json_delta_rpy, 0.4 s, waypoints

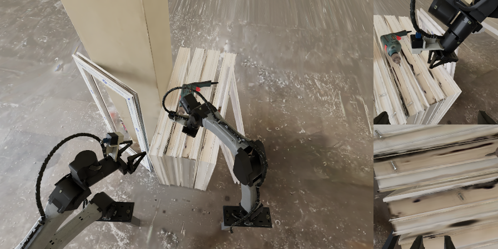R 353 -33 751, 21 24 -95, 92 -36 11, 20. L 178 154 910, 69 -68 -26, -63 -73 26, 81. Camera -118 -38 1593, 51 1 -86, 3 -100 1

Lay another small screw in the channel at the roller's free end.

{"right": {"position": {"x": -32.6, "y": 83.5, "z": -101.7}, "rotation": {"roll": 4.1, "pitch": 5.9, "yaw": 25.9}}, "left": {"position": {"x": -0.1, "y": 0.0, "z": -0.2}, "rotation": {"roll": 0.1, "pitch": 0.1, "yaw": 0.0}, "grip": 0.88}}
